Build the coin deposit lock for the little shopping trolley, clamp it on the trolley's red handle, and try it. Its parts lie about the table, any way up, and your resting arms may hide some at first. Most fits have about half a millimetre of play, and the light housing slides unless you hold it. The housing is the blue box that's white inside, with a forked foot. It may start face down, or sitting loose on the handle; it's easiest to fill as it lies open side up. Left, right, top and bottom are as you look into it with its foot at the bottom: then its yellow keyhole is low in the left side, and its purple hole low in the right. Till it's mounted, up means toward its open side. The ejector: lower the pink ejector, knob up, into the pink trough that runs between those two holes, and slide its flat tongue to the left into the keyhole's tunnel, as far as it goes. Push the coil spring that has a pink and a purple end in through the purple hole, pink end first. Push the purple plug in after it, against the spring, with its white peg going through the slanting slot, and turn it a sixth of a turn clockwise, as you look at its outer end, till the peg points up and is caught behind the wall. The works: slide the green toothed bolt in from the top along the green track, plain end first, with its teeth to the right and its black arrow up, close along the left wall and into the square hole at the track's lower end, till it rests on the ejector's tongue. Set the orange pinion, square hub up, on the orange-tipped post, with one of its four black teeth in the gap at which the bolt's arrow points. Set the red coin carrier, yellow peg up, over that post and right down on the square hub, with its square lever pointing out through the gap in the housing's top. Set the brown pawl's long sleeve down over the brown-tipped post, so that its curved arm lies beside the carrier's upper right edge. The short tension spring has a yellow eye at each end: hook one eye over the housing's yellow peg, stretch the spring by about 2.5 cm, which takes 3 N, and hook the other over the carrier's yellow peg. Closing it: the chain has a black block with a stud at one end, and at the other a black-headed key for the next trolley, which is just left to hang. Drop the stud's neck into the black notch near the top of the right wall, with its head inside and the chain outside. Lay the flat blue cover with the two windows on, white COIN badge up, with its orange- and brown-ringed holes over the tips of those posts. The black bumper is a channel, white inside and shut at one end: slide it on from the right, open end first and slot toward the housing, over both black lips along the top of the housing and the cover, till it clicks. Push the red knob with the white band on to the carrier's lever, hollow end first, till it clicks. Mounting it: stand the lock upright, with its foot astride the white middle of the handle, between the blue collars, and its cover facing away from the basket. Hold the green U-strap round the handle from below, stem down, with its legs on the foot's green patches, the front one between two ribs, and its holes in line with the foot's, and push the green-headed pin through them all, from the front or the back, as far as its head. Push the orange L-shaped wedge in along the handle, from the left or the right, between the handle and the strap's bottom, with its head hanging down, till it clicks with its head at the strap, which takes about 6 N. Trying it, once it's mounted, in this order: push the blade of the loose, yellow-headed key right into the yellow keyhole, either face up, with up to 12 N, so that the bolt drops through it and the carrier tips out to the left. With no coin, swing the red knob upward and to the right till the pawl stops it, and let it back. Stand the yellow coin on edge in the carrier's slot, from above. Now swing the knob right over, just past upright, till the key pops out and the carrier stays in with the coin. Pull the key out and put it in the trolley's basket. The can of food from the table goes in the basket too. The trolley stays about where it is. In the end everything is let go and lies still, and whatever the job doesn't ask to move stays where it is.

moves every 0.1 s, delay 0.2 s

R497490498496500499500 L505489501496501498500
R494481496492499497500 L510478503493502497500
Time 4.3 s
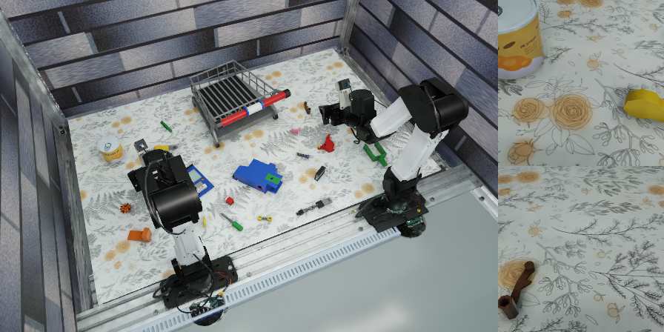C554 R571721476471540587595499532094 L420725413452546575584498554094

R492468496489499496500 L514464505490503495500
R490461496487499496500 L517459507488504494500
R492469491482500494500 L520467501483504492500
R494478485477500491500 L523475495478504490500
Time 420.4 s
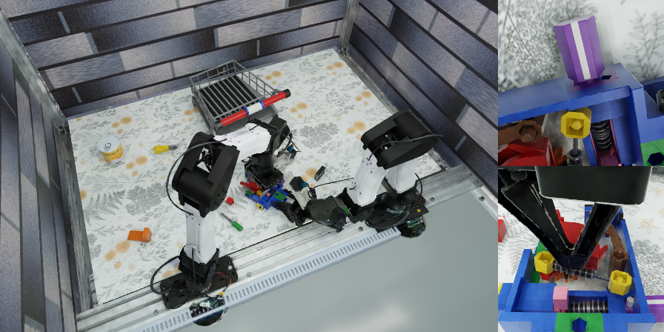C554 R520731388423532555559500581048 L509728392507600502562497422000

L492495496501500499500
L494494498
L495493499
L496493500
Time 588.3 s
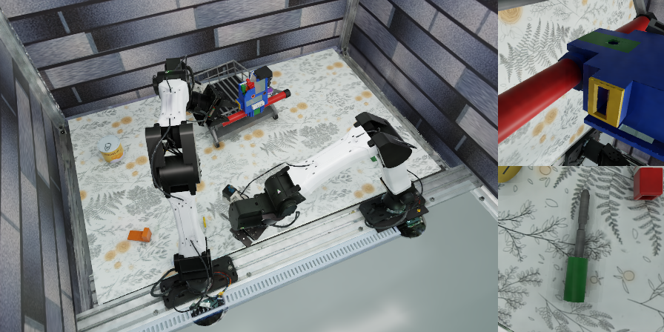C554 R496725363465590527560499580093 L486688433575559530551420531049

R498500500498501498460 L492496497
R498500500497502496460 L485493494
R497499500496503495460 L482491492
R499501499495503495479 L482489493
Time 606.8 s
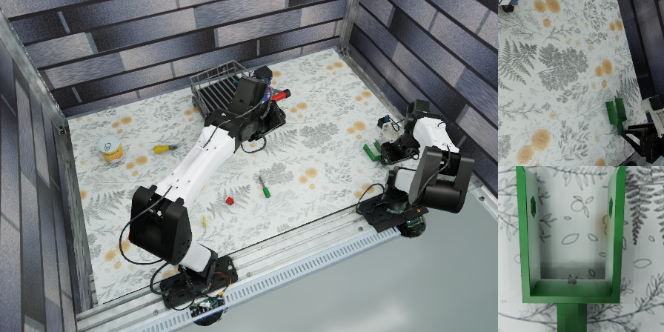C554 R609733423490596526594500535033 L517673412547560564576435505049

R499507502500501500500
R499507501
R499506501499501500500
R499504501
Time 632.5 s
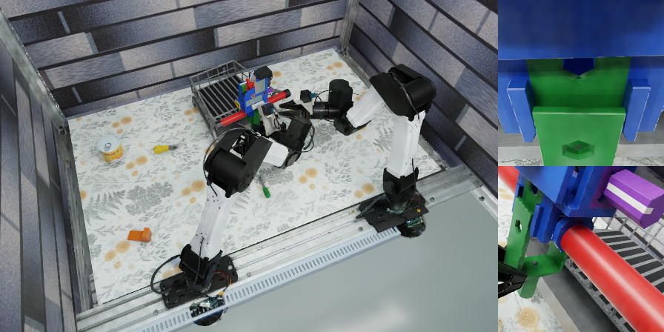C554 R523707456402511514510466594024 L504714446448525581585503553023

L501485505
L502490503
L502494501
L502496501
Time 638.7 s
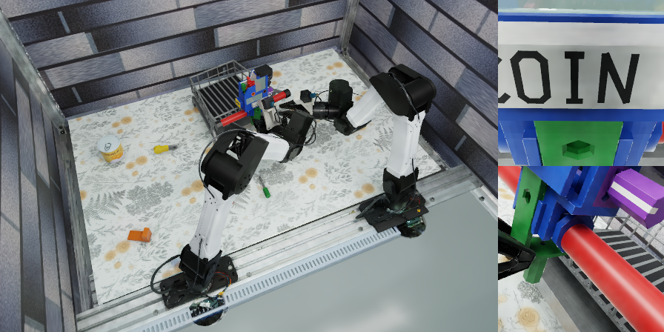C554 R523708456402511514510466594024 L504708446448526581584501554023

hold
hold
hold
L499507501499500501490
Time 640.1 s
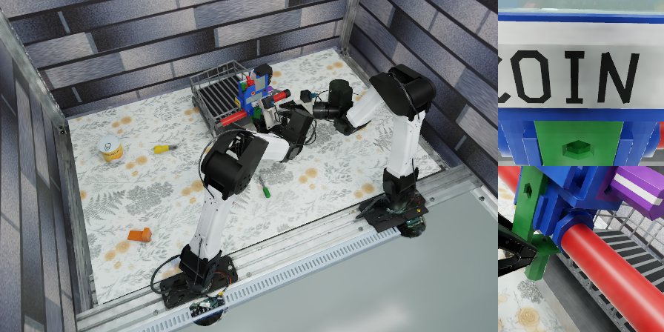C554 R523708456402511514510466594024 L505708446447525581584500554023

L501501501
L501502501
L501501501
L501501501
L501501501
L501501501
L501502500
L501502498498500502490
L501501497
L500500497499499501490
L501501496499500500490
L502501496
L502500497498501499490
L502499498498501498490
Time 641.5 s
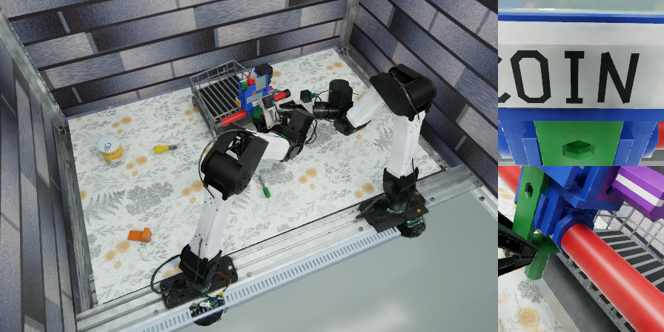C554 R523708456402511514510466594024 L504707446447525581584502554023

L500498499499500498490
L498499500500500498490
L498502499
L500504499
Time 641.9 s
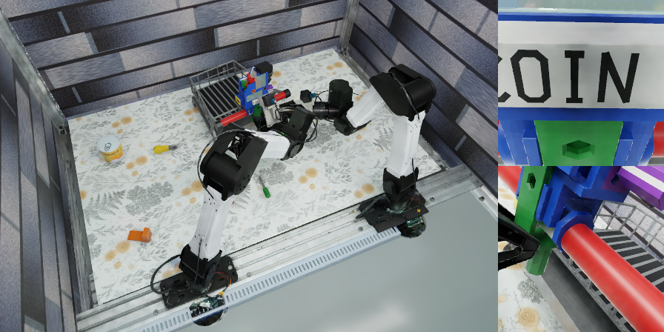C554 R523708456402511514510466594024 L505706446447526581584501555023

L500504499
L501504499
L500504499
L500505499
L500505499
L500504499
L500504498
L500504498
L500504498
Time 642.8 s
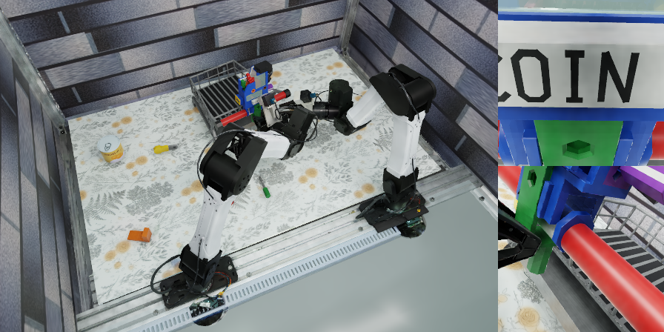C554 R523708456402511514510466594024 L505705446447526581584500555023

L500504499
L500504499
L500504499
L500503499
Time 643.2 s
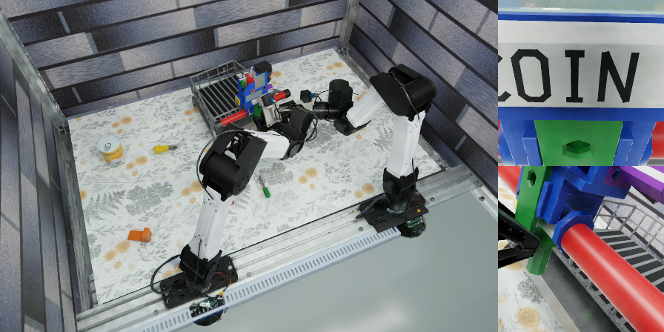C554 R523708456402511514510466594024 L505706446448526581584499554023

L500502499
hold
hold
L499503500
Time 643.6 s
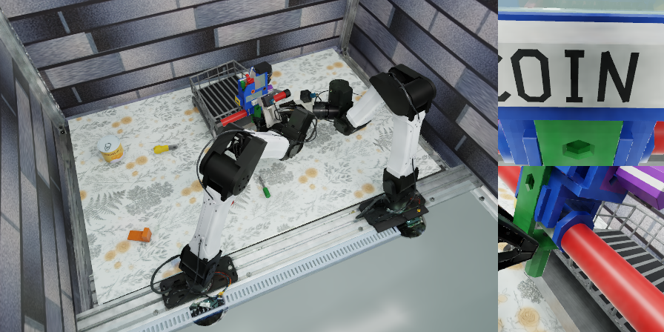C554 R523708456402511514510466594024 L505706446448527581584499554023

L499505500500499500490
L499507500
L500510500
L500512500
L500514500
L499516500
L499519500
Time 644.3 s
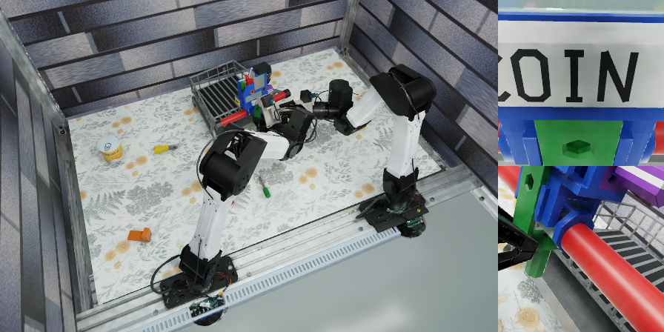C554 R523708456402511514510466594024 L505706446448526582584498554023

L499519500498499502490
L499519500497499503490
L499519499497499503490
L499519499497499503490
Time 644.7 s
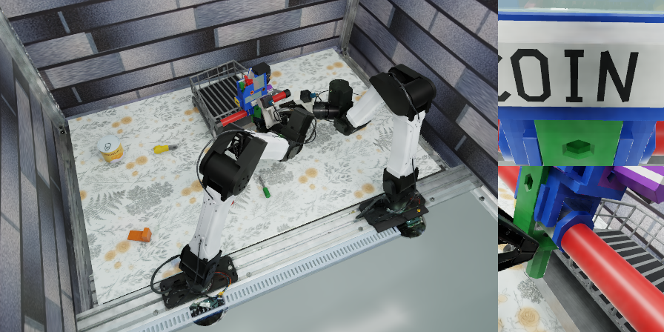C554 R523708456402511514510466594024 L505706446449526582584496554023

L499519499497499503490
L499518499497499503490
L498516499497499503490
L498509499
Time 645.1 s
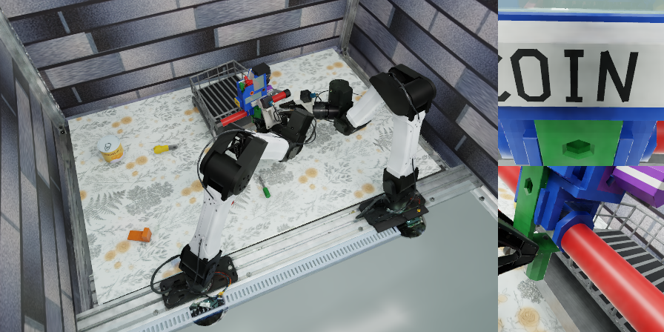C554 R523708456402511514510466594024 L505709446448526582584497554023

L499507499
L499507499497500502490
L499507499497501502490
L499506499497501502490
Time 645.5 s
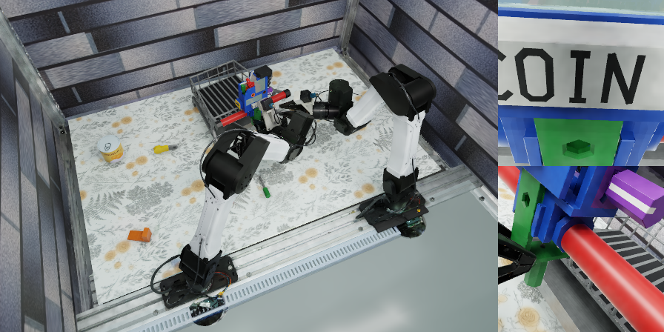C554 R523708456402511514510466594024 L505709446447525581584497555023

L500505499
L500505499
L500505499
L500504499
L500504499
L500503499
L500503499
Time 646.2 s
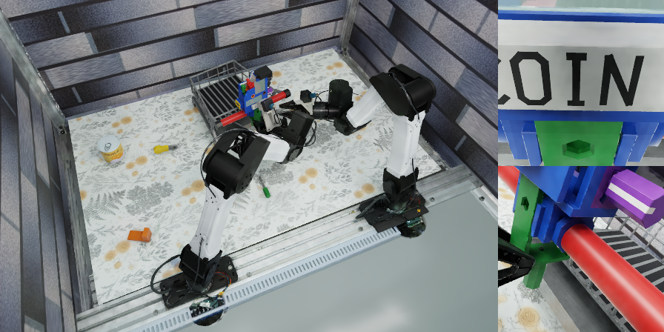C554 R523708456402511514510466594024 L505710446447526581584498555023

L500503499
hold
hold
hold
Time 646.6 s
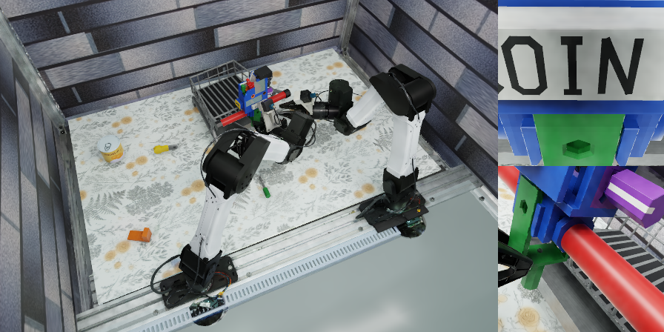C554 R523708456402511514510466594024 L504711446447526581584500555023

hold
hold
R511490499499500500540 L500502501
R523480497498501500540 L500505501
R532470495498501499540 L500507501
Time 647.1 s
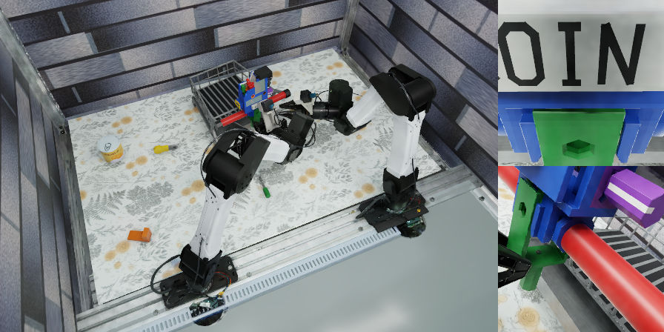C554 R523708456402512514510466594042 L504711446448527581584500554023

R525471497499501500531 L501506501
R524469499500501500522 L501505501
R528468503500503500507 L501504502502499498490
R534464502499504500500 L501504502503499498490
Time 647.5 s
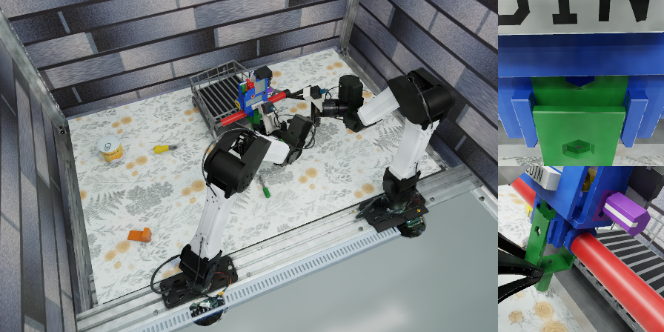C554 R530701453402513513508471595093 L504714445448528581584502554023

R524474497 L501503502503499498490
R522478493495500498500 L501502502504499498490
R523478492492500497500 L501501503504499497490
R527471493492501498500 L501501503504499497490
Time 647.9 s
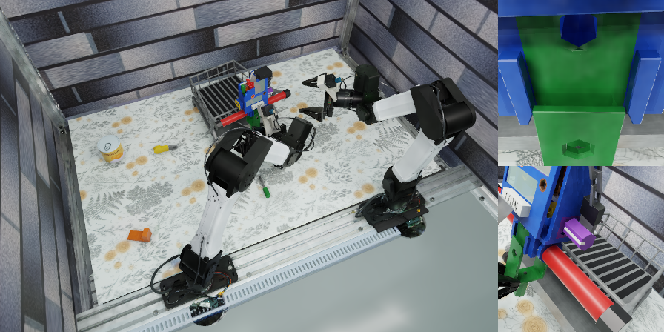C554 R539692454403513519514470594093 L504717445447528580584504554023

R528463492492502498500 L501503503504499497490
R527466490490502497500 L501504503504500497490
R523474490489501497500 L501504503504500497490
R523474488487502497500 L501500503504500497490
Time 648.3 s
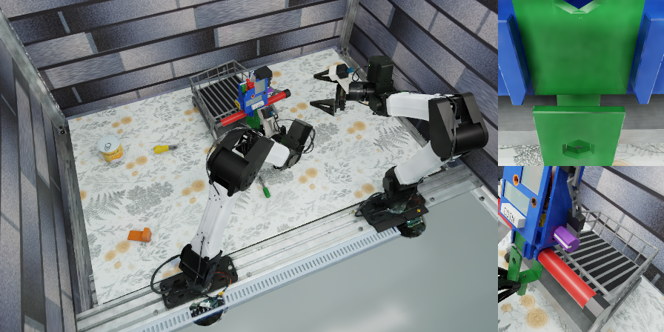C554 R548682454404516524519474595093 L504719445447528580584503554023

R523473486485504497500 L502496504504499497490
R519475487487503497500 L502494504504499497490
R519470484487505497500 L502494504504500497490
R519469483485507496500 L502494504504500498490
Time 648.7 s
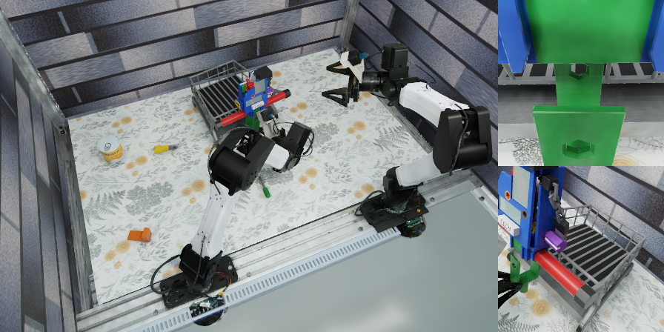C554 R555673453407522528525482595093 L504721445447528580584503554023

R517474485486507497500 L502493504504500498490
R515471483485510495500 L501495503503499498490
R514473482482513494500 L501497502
R510472482481517492500 L500497502
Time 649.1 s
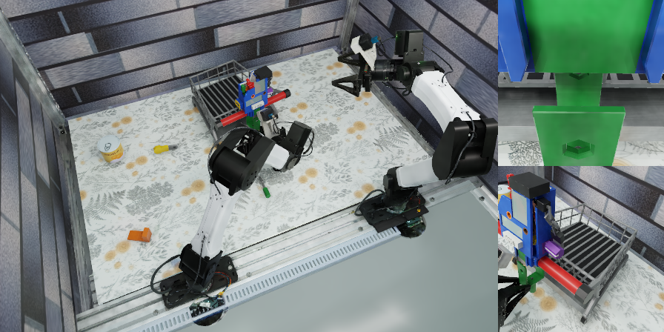C554 R560663451409528532530491595093 L504720445448527581584500554023

R506472480481520492500 L500497502
R498481479481522492500 L500496502
R493487480481525492500 L500497502
R488495485484527492500 L500497501
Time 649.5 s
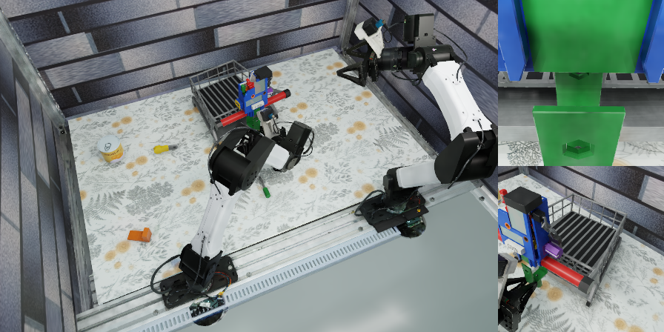C554 R560653446417540540543500590093 L504720446448527581584500554023

R487498490487529492500
R483503496491530493500
R480504502495531495500
R490502509498527497500
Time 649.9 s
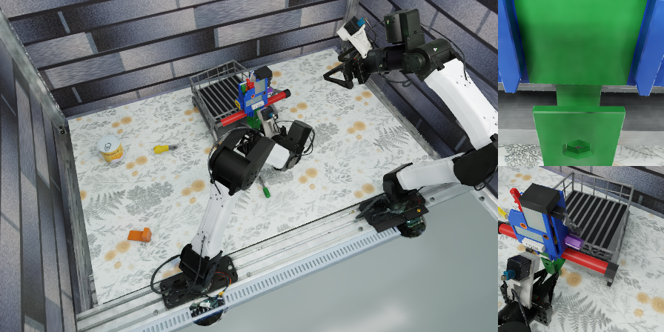C554 R550652437428553545556506583093 L505719446448527581584499555023

R489502513500526499500
R485499514503524501500
R473500508504520502500
R468502509505518504500
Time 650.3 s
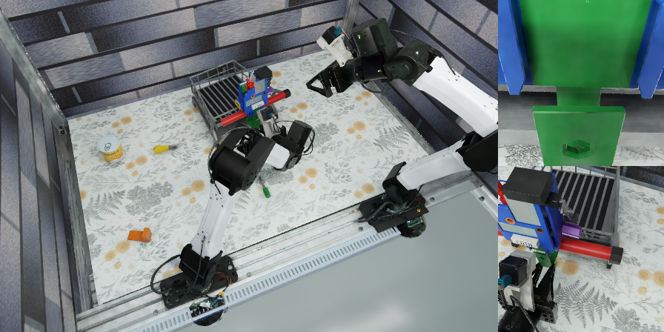C554 R542659435442561553570504571093 L505719446447526581584499555023

R468502512506517505500
R467502512506516506500
R478498511505513506500
R477501510504511506500
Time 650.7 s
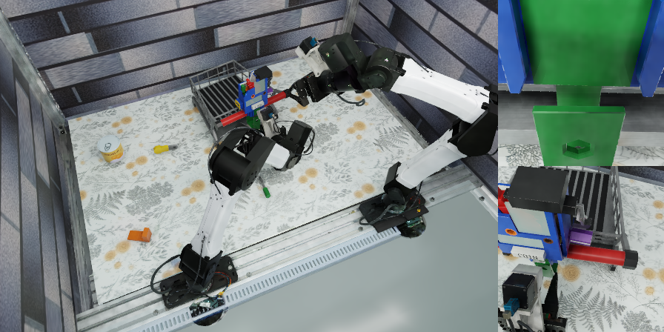C554 R530665435450562560577500564093 L504719446447526581584499555023

R475503510504510506500
R469507509504508506500
R474505508503507505500
R479501508504506506500
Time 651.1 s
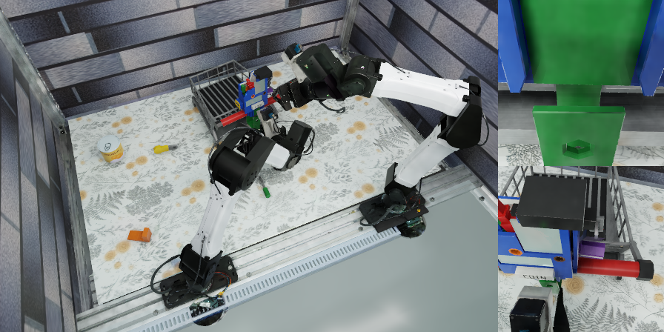C554 R521670436454561564581498559093 L504719446447526581584499555023

R482497507504506506500
R482497506503505506500
R483500506503504505500
R486497506503504505500
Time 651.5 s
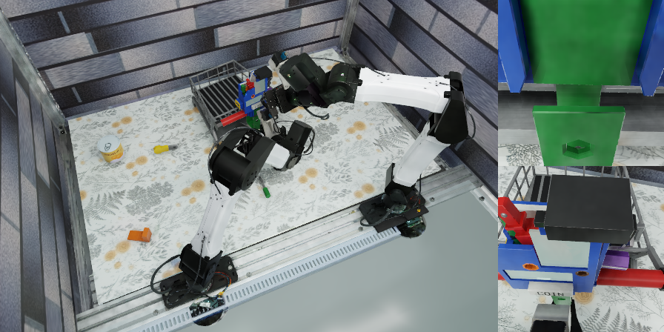C554 R515675437456560566582498557093 L504719446447526581584499555023

R488493506503504506500
R490493505503504505500
R490493505502504505500
R490493505502503505500
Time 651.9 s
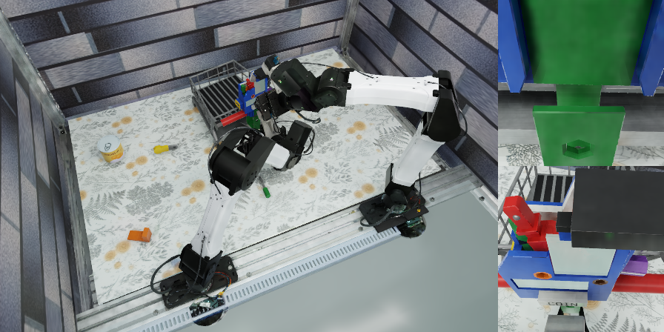C554 R512677437456560567583498556093 L504719446447526581584499555023

R490492505502503505500
R492489504503503505500
R494487504503503505500
R495486504503503505500
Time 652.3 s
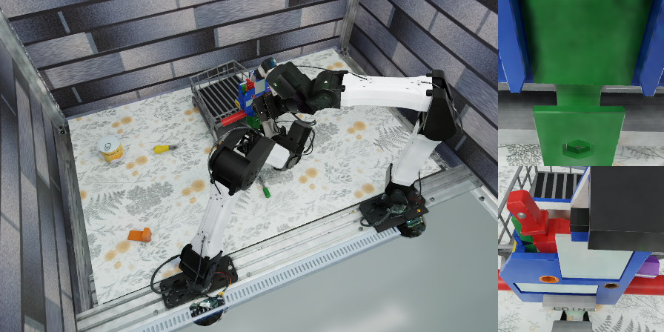C554 R510679438457560567583497556093 L504719446447526581584499555023

R496485504502503505500
R496486504502503505500
R496486504502503505500
R498489503502502504500
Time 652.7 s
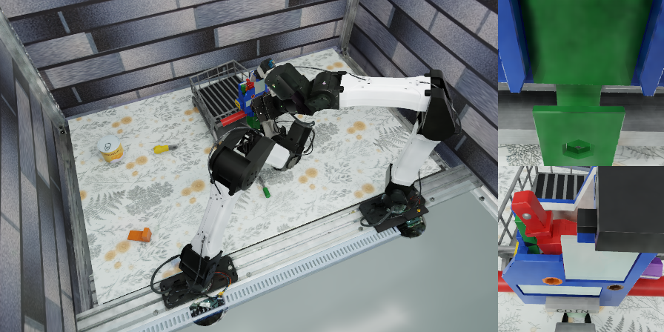C554 R509679438457559568583498555093 L504719446447526581584499555023

R499494502501501503500
R499497501
hold
hold
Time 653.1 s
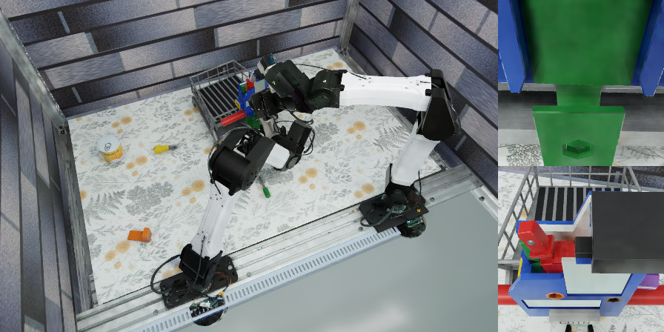C554 R508676438456557570584500554093 L504719446447526581584499555023

hold
R497502503
R494503506
R495504506
R494505506
R495506506
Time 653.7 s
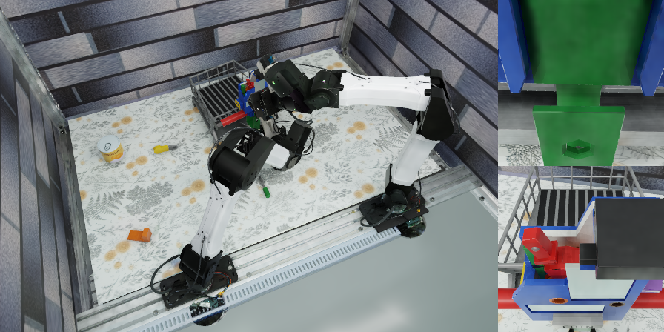C554 R507676439455556570584501554093 L504719446447526581584499555023

R495506507
R495507508
R495508508
R495508508499497498500
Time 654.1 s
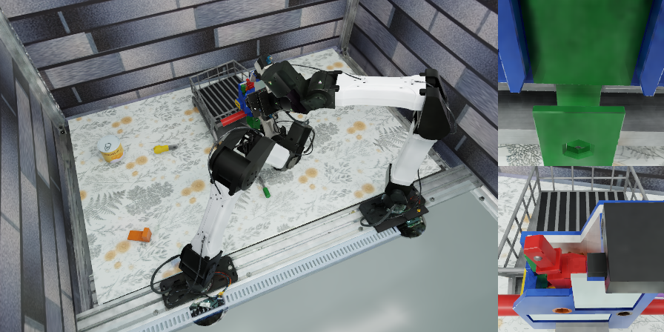C554 R506678440456556570585501553093 L504719446447526581584499555023

R496508506499497498500
R497506503499497498500
R497504501499497499500
R497504500499497499500
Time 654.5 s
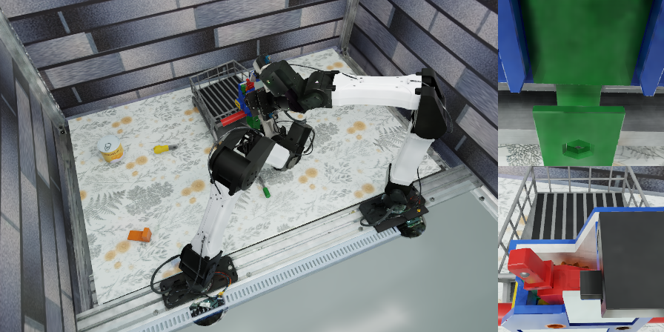C554 R505679442456556571585500552093 L504719446447526581584499555023

R498505500499497499500
R498505500498497499500
R499505500498498498500
R500505500
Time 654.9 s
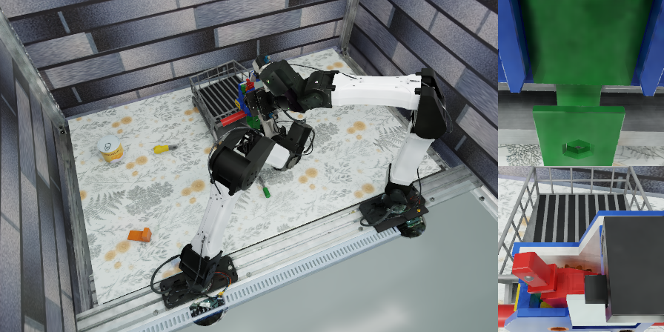C554 R505678442455556570584501554093 L504719446447526581584499555023

R500504500
hold
hold
hold
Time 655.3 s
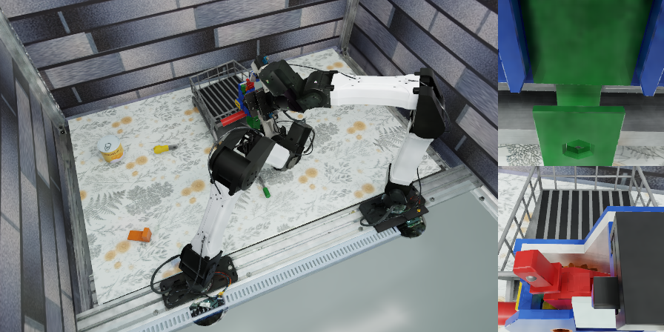C554 R504680442455557569584501555093 L504719446447526581584499555023

hold
hold
hold
hold
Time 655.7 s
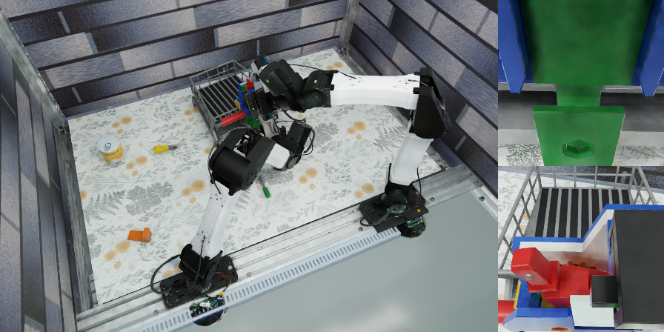C554 R504680442455557568584500555093 L504719446447526581584499555023

hold
R498501503501501501500
R496502506
R495503509
R494503511
R493501510502501503500
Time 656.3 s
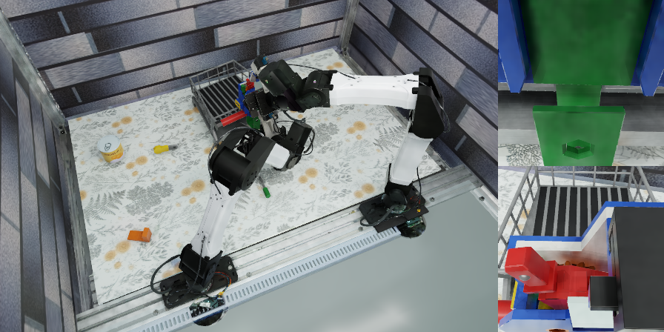C554 R504682443456558569584499554093 L504719446447526581584499555023

R492500508502500503500
R492499505501499503500
R493500505
R493501506
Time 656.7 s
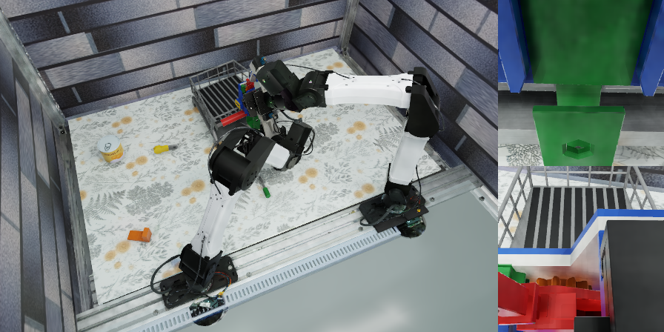C554 R504683446457558569585499553093 L504719446447526581584499555023

R493500506
R494499504
R495497502
R495496500
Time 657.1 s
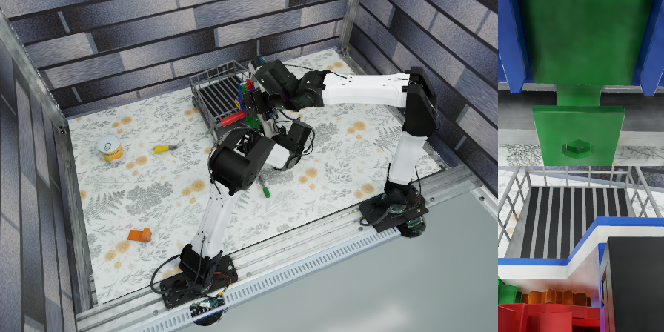C554 R503685448457558569585499553093 L504719446447526581584499555023

R496497500
R496497500
R496498500
R498499500
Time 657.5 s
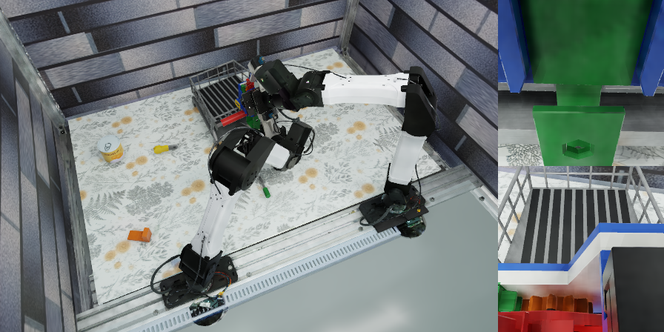C554 R502684448456557569584500554093 L504719446447526581584499555023

hold
hold
hold
hold
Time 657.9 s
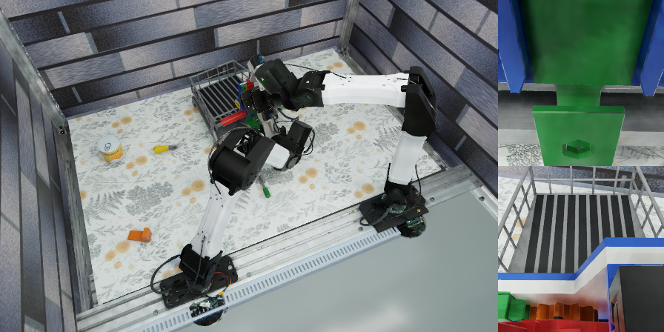C554 R502683448455556569584501554093 L504719446447526581584499555023

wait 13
R501501500500501499484
R501501500500501499484
R502501500500501499491
R501500500500500500495
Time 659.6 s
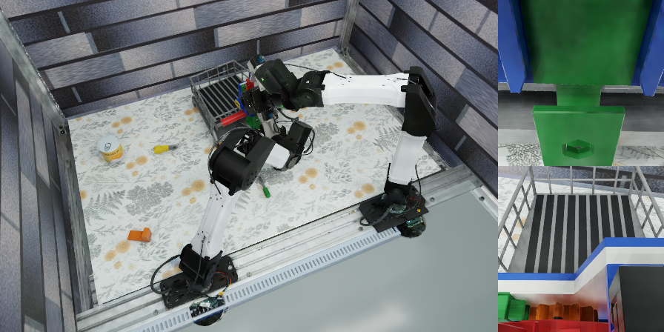C554 R502683449456556570585500553082 L504719446447526581584499555023

R501500500500500500495
R501500500500500500495
R501501500500500500505
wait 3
R501501500500500500514
R501501500500500500512
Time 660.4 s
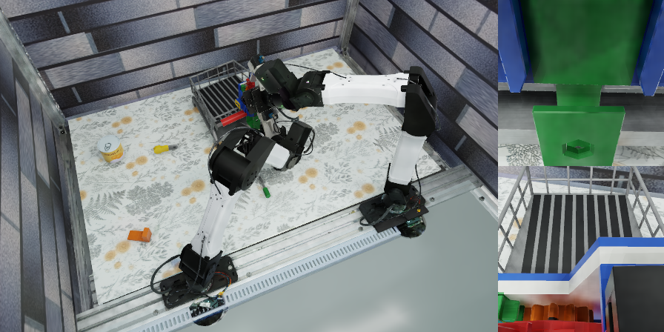C554 R502683449456556570585500553082 L504719446447526581584499555023

R501500500499500500508
R499495500
R499494500
R499494501
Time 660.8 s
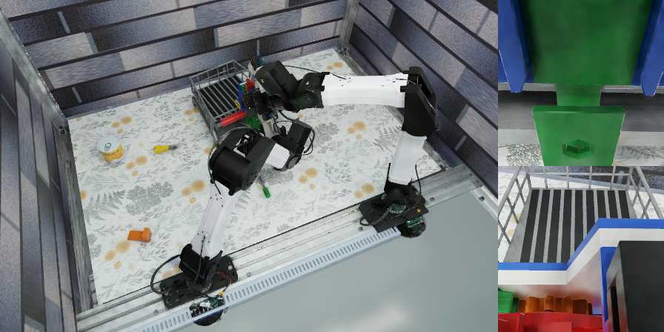C554 R502685448456557569584499554093 L504719446447526581584499555023

R499494501
R499493501
R503491496
R508489491500501500500
